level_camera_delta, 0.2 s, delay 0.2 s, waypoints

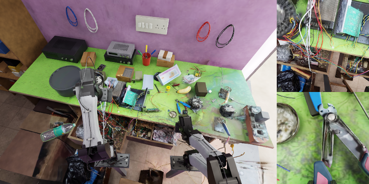R 279 964 384, 12 80 58, 99 -4 -14, 20. L -210 681 441, 3 89 45, 100 -2 -3, 92. Camera 983, -1 82 57, 100 2 0

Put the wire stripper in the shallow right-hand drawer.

R460420480510461501480 L500500500
